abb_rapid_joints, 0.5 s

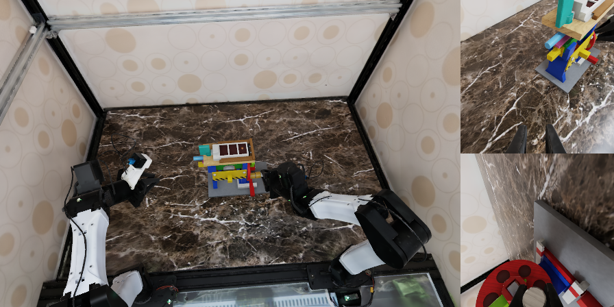R joints 32 87 30 22 5 107, 339 -109 74, 73 37 -57, -60 -3 -80, 15. L joints 16 62 47 -40 50 48, 278 253 201, 57 -63 -53, -74 -67 0, 19. Camera -113 46 927, 54 -4 -84, -7 -100 0
T_ROB_R: MoveAbsJ [32.4,87.3,30.5,22.3,4.6,106.7], vmax, fine, tool0;
T_ROB_R: g_MoveTo 15.3;
T_ROB_L: MoveAbsJ [16.0,62.0,47.3,-40.3,50.0,47.7], vmax, fine, tool0;
T_ROB_L: g_MoveTo 19.0;

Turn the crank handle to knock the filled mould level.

T_ROB_R: MoveAbsJ [31.5,89.7,33.5,26.9,2.7,105.3], vmax, fine, tool0;
T_ROB_R: g_MoveTo 13.1;
T_ROB_L: g_MoveTo 18.9;
